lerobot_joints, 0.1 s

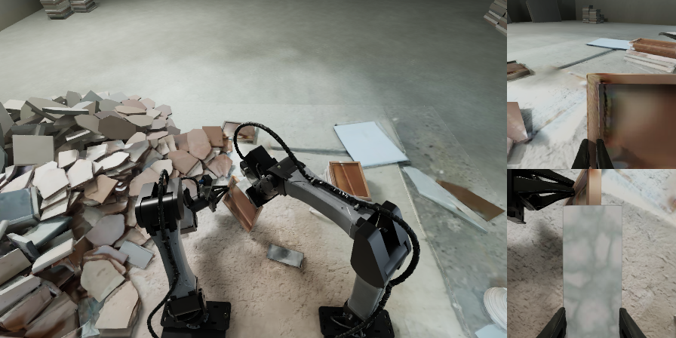R joints 43 103 89 -52 1 2, 320 59 167, 31 26 -91, 64 -77 0, 47. L joints 16 123 39 69 66 13, 412 187 77, 63 -77 -11, -77 -64 2, 9. Camera -101 43 824, 64 4 -77, 4 -100 -2
{"right_j1.pos": 42.6, "right_j2.pos": 103.1, "right_j3.pos": 89.4, "right_j4.pos": -52.4, "right_j5.pos": 0.9, "right_j6.pos": 2.5, "right_grip.pos": 50, "left_j1.pos": 16.1, "left_j2.pos": 123.3, "left_j3.pos": 38.6, "left_j4.pos": 69.0, "left_j5.pos": 65.7, "left_j6.pos": 13.4, "left_grip.pos": 9}

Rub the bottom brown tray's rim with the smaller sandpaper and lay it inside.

{"right_j1.pos": 42.6, "right_j2.pos": 103.3, "right_j3.pos": 89.2, "right_j4.pos": -52.3, "right_j5.pos": 0.9, "right_j6.pos": 2.4, "right_grip.pos": 3, "left_j1.pos": 16.1, "left_j2.pos": 123.3, "left_j3.pos": 38.6, "left_j4.pos": 69.0, "left_j5.pos": 65.7, "left_j6.pos": 13.4, "left_grip.pos": 0}
